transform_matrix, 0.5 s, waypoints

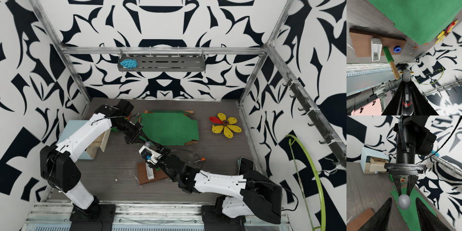R 231 43 255, 73 68 -10, 63 -60 50, 47. L 276 62 221, -13 -66 -74, 63 -63 46, 17. Camera -114 -63 914, 62 0 -78, 1 -100 1
right matrix: -0.277 0.626 0.729 0.231 0.421 -0.603 0.678 0.043 0.863 0.495 -0.096 0.255; gripper: 0.047
left matrix: 0.769 0.626 -0.128 0.276 0.403 -0.630 -0.664 0.062 -0.496 0.459 -0.737 0.221; gripper: 0.017

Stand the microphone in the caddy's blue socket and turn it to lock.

right matrix: -0.278 0.627 0.728 0.236 0.421 -0.602 0.679 0.046 0.863 0.495 -0.097 0.253; gripper: 0.000
left matrix: 0.771 0.624 -0.130 0.276 0.402 -0.633 -0.661 0.063 -0.495 0.457 -0.739 0.221; gripper: 0.000
